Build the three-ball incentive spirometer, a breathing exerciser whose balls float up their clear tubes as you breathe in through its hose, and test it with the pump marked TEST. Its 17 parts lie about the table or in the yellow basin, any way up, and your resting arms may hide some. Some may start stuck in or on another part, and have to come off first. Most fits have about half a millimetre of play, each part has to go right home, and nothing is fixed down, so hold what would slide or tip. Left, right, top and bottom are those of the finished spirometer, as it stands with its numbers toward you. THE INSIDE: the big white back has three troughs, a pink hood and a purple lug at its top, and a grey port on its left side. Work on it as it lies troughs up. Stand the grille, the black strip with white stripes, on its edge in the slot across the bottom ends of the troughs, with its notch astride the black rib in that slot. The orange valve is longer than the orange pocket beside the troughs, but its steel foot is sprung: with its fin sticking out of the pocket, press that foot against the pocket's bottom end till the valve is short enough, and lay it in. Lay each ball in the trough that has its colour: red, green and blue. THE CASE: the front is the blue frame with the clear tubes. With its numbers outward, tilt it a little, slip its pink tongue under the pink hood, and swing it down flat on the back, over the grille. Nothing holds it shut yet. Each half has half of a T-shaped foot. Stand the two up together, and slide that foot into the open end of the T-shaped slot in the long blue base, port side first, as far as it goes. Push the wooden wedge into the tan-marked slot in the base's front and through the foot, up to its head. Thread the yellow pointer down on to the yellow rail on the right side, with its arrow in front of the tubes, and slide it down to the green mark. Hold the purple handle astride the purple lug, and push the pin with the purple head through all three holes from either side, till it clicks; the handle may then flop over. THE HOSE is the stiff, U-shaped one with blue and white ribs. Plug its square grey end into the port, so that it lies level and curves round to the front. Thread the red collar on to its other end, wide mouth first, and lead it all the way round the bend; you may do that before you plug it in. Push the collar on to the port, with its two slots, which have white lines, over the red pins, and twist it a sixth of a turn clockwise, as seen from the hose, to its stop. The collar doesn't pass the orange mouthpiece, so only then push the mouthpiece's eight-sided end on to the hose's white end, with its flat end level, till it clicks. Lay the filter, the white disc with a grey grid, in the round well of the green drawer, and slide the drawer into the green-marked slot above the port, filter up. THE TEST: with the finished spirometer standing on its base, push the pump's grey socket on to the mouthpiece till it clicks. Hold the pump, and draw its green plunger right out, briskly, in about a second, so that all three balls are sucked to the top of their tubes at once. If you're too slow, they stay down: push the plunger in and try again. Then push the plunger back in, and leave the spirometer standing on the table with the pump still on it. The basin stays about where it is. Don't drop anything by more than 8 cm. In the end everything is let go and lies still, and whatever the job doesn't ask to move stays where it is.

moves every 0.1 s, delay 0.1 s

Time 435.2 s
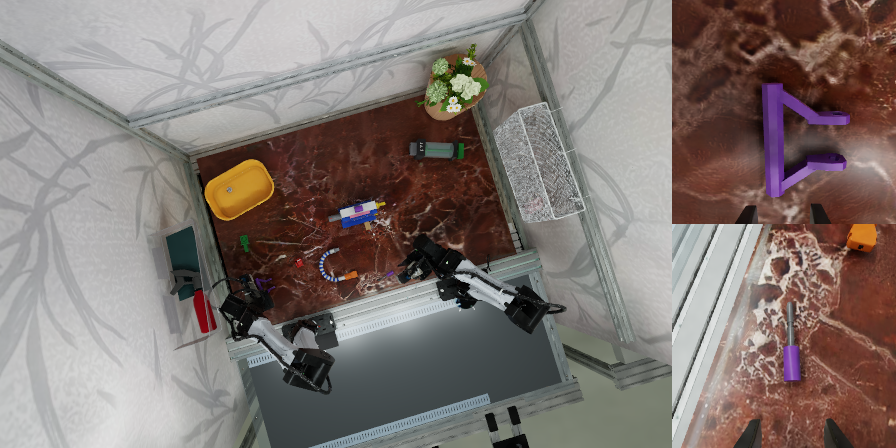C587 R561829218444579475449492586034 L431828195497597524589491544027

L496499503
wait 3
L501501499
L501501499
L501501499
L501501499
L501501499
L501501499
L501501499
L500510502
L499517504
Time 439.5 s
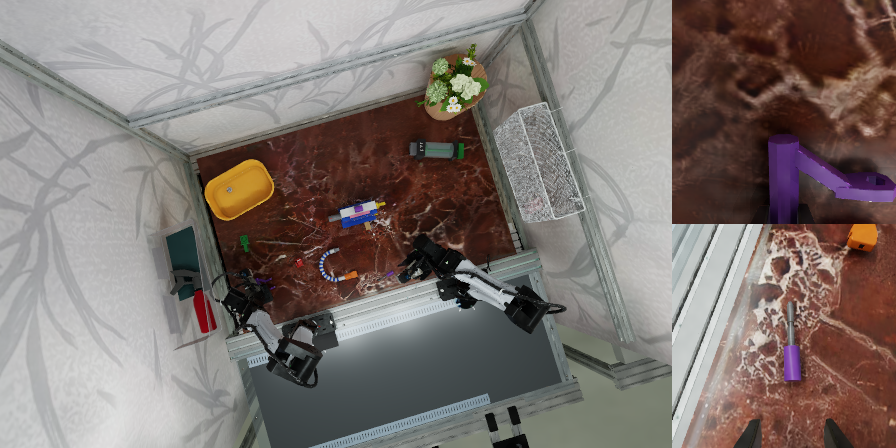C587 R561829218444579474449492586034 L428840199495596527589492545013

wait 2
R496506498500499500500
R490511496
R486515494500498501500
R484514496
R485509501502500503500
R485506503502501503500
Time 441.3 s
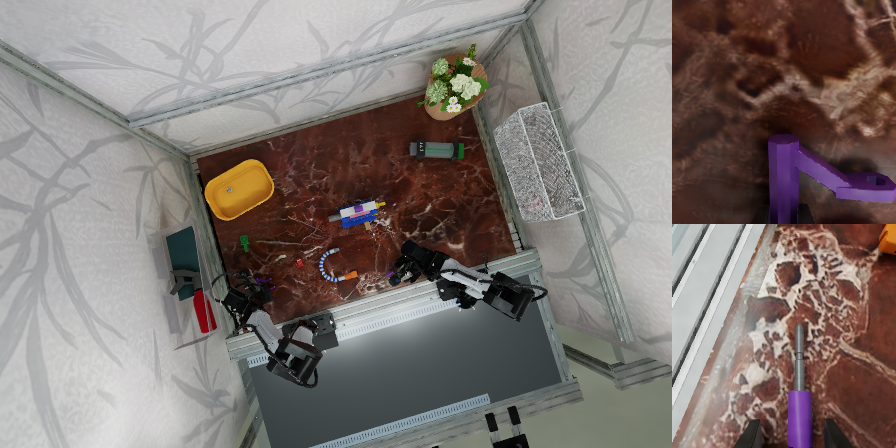C587 R554839214445578470446494584034 L428840199495596527589492545013

R497500503
R498501503
R498501503
R498501502
hold
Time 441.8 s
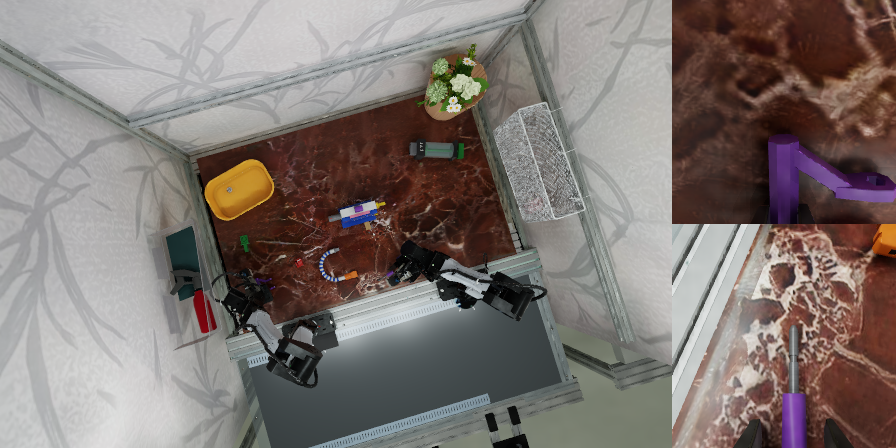C587 R554839214444578472446492584034 L428840199495596527589492545013

hold
hold
R500500500500500500474
R500500500500500500474
R500500500500500500486
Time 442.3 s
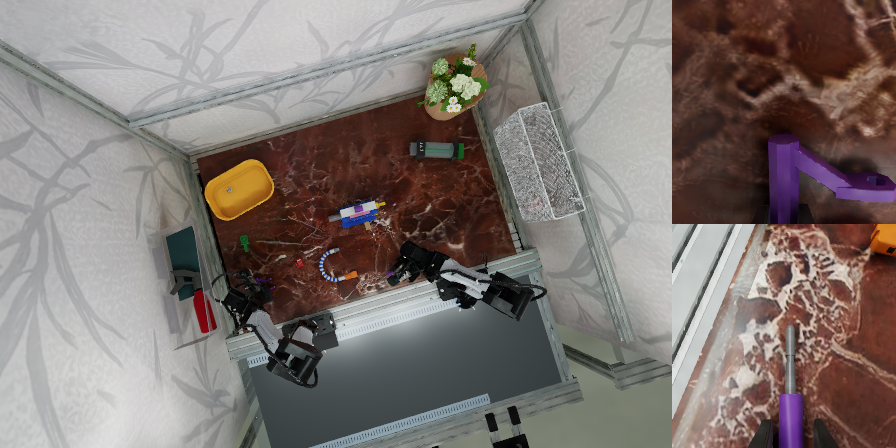C587 R553839214444578473447492584017 L428840199495596527589492545013

hold
hold
hold
R500500500500500500504
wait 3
R500487500 L500487500
R501474500 L500474499
R500459505 L504461504501502503490
R498449512500501501500 L506452510502505506490
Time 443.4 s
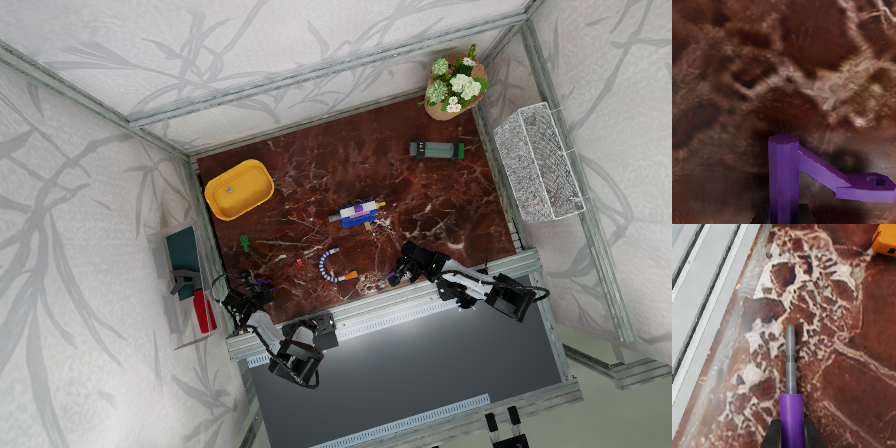C587 R554836214445579472447492584012 L429837199496596526589492545013

R500453520499502500500 L514458514503508509490
R505461525497503499500 L520469515502509509490
R507465526496503499500 L522477515502509509490
R506474515496500499500 L515486509501505507490
R504475516496499500500 L514488508501504507490
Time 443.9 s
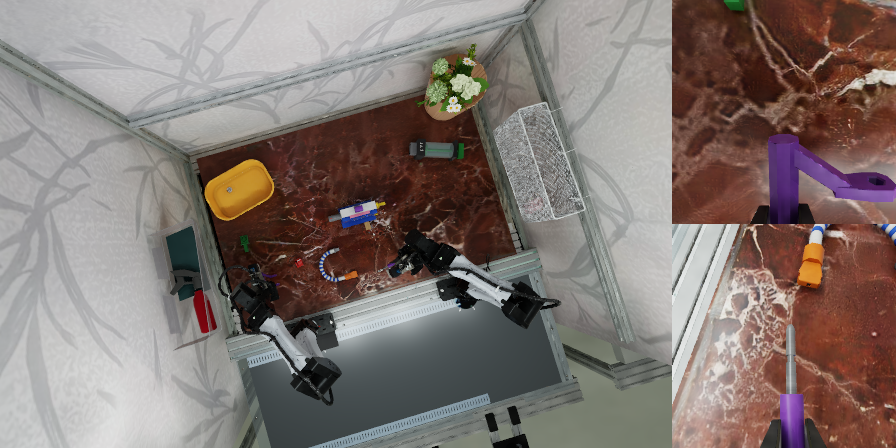C587 R552820225442578478453490588012 L435823207488594533595501531013

R504475520495500500500 L515487509501505509490
R502470529496502501500 L519483515502508511490
R501474521497501503500 L512486510502505509490
R501475520496500503500 L510487510502504509490
R502477522495500502500 L511487511503504510490
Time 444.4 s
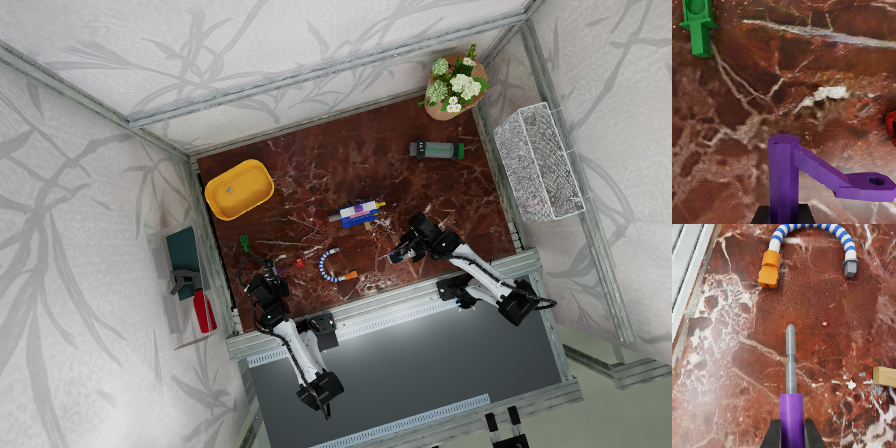C587 R552812236441578479457491590012 L443818212483591538598510519013

R500473532495502503500 L516483515504507512490
R500476523497501503500 L510485512504504510490
R501478522497501503500 L508484513504503510490
R501480524496501503500 L509483515504503511490
R501478534495503504500 L514479520506506513490
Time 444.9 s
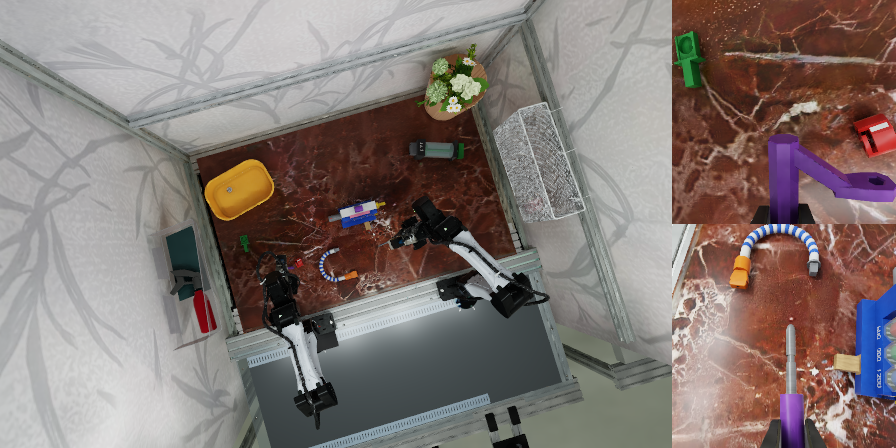C587 R551806248439577480461493592012 L450815217479589541598519508013

R501481526496502504500 L507479517507503511490
R500483525496502504500 L505476519509503512490
R500484527496502504500 L506473522510504513490
R499484537496503504500 L513469527511507514490
R500486528497503504500 L507471523510503511490
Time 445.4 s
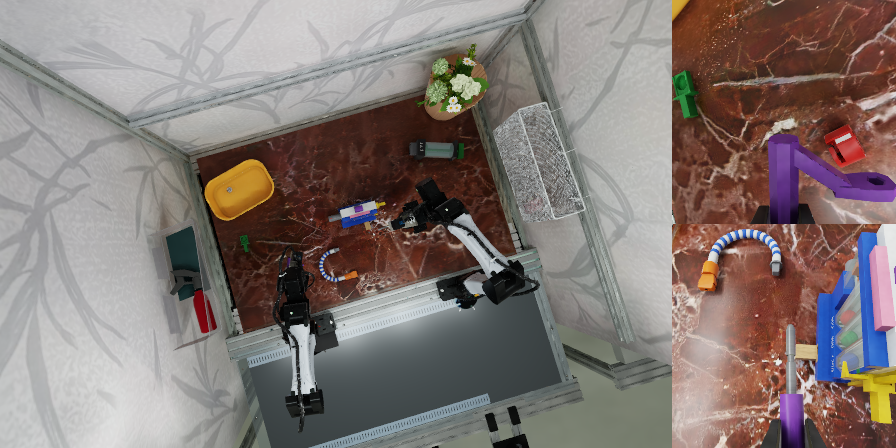C587 R550801262437576482467495594012 L458813222475586545595530494013

R500490527496502504500 L506469525511503511490
R500493528496503504500 L508471526511504512490
R499494539496504505500 L514470529511507513490
R501495529497503504500 L509472524510504510490
R491494516497501504500 L511469528512505511490
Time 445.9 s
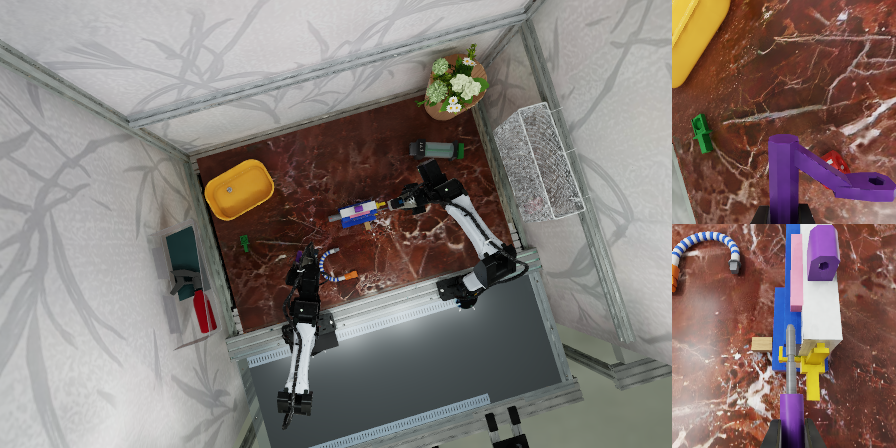C587 R549801277435574485473496596012 L465808228472580553589542484013

R482494504497500504500 L516466531512507514490
R481493501497500504500 L517468530512508513490
R485494499497500504500 L518466532512509514490
R491492500498500504500 L519464533513509515490
R495491501498500504500 L517466530512508513490
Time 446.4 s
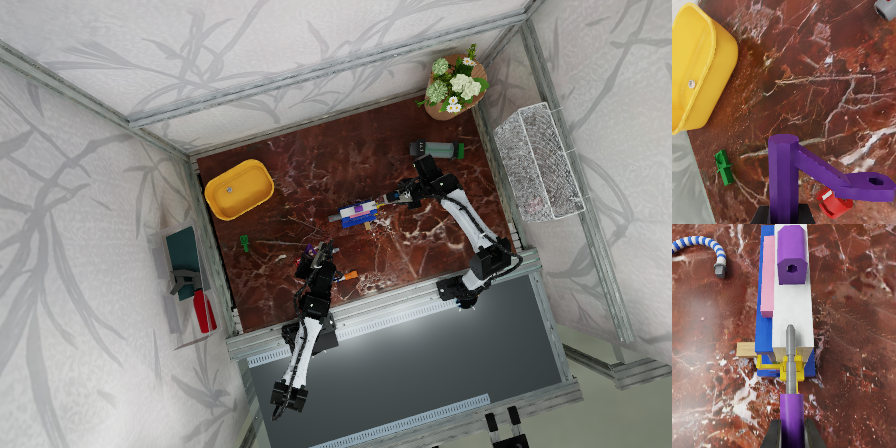C587 R546803280434574485474497597012 L473803235470573561580554475013

R496491501498500504500 L521465532513509513490
R496491500499500504500 L521464533513510514490
R496491500499500504500 L519467530512509512490
R497493500499500503500 L522465532513510513490
R498494500 L524463533514511514490
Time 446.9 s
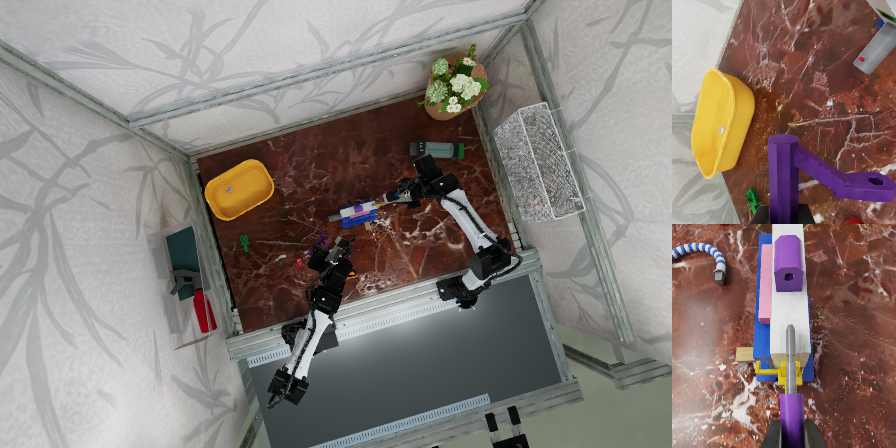C587 R545801280433572484475498597012 L483798244471565570566567466013

R500497500 L522465530513509512490
L524464532513510512490
L526462533513511513490
L523465529513510511490
L526464531513511512490
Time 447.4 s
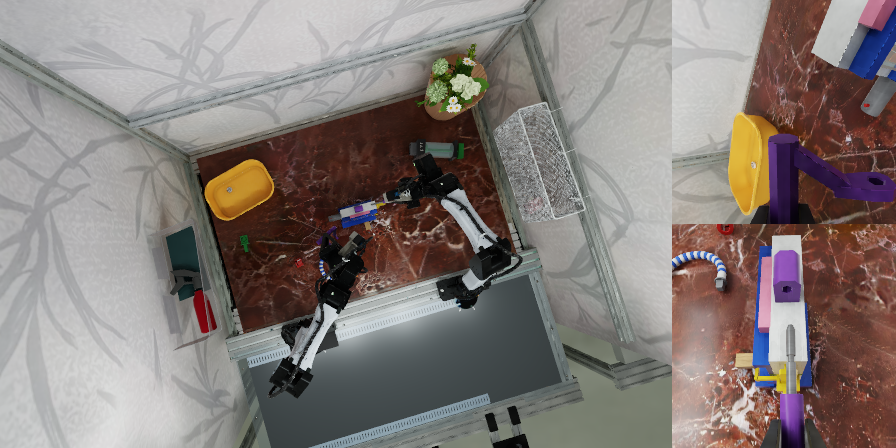C587 R544800280431571484475497597012 L493793253474556579548578460013

L528463532513512513490
L524465529512510510490
L527464530513511511490
L529462531514513512490
L527465528512511509490
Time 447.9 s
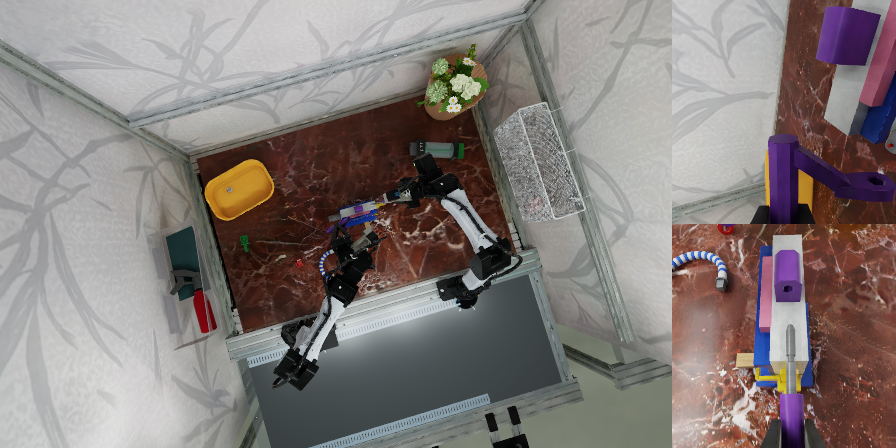C587 R545800280432571484475497597012 L502788261479548586528587459013

L531464530513512510490
L533463530513514510490
L530466527512512508490
L529468525511512508490
L526469523511511507490
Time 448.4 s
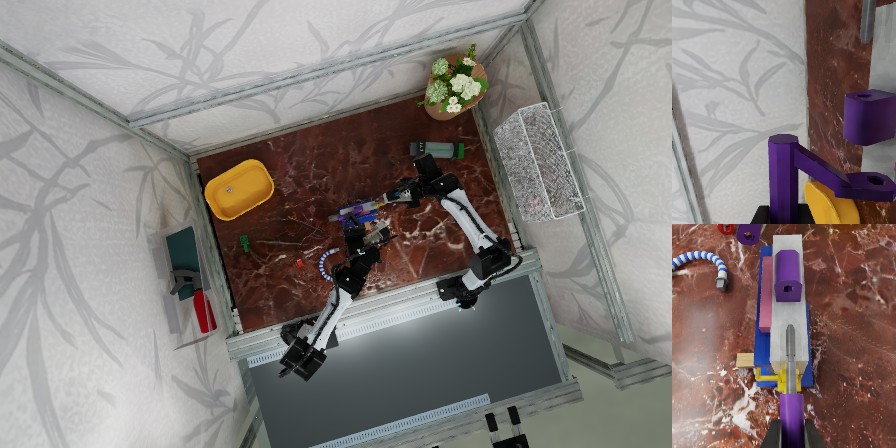C587 R545800280432571484475497597012 L512783270487540591508592461013

L526469523511511506490
L524471521511509505490
L518473516510507503490
L514478513509505501490
L511482511508503500490
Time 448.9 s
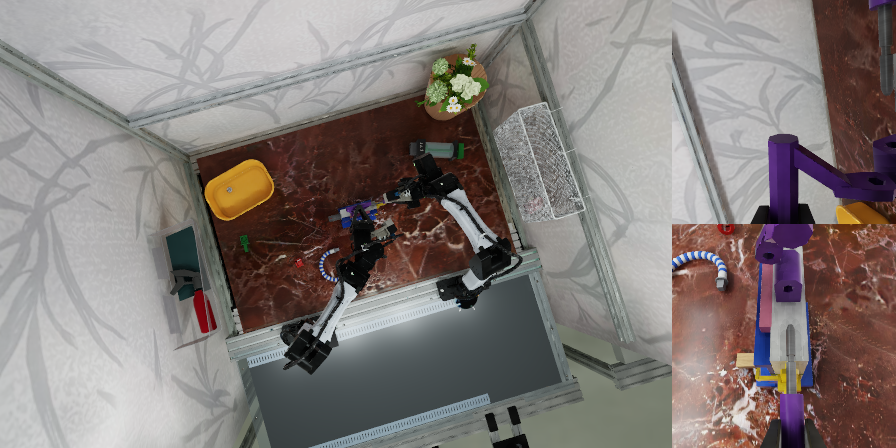C587 R545800280432571484475498597012 L519781276494535593494593464013

L510486510508503499490
L509489510507502498490
L509490509507502498490
L508492508507502498490
L507493507506502498490
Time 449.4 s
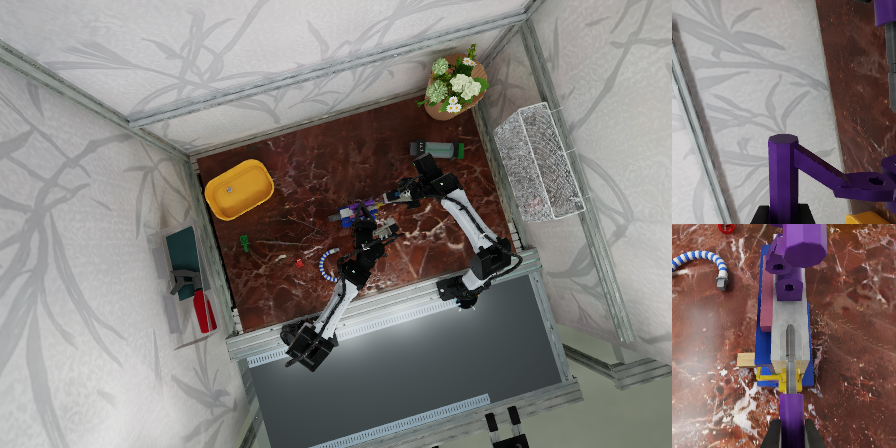C587 R545800280432571484475498597012 L521781277496533594491594467013

L505492505505501498490
L504491504505500498490
L503490504505500498490
L503490504505500498490
L503491504504500498490
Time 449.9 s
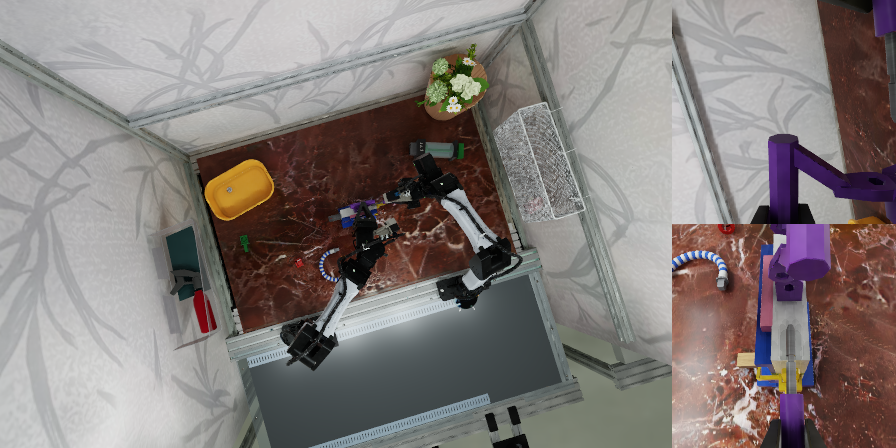C587 R545800280432571484475498597012 L522781278497532595491594468013

L502493503504500499490
L501494503
L501495502
L500498501
hold
